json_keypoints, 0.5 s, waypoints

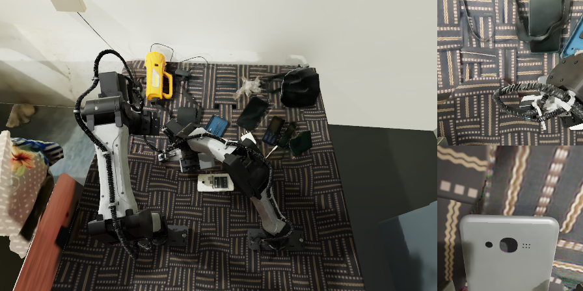R 293 129 45, 14 8 -99, 96 25 16, 82. L 274 250 312, 46 -2 -89, 0 -100 2, 94. Camera -132 13 932, 49 0 -87, 4 -100 2
{"right": {"points": [275.4, 118.6, 162.9, 243.6, 116.1, 36.4, 341.5, 141.4, 52.8]}, "left": {"points": [218.4, 251.8, 418.5, 273.8, 192.8, 313.2, 274.3, 306.8, 311.2]}}

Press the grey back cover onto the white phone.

{"right": {"points": [278.1, 116.9, 137.8, 244.7, 107.7, 11.8, 344.0, 132.2, 26.1]}, "left": {"points": [218.3, 251.8, 418.6, 273.7, 192.7, 313.3, 274.3, 306.7, 311.4]}}
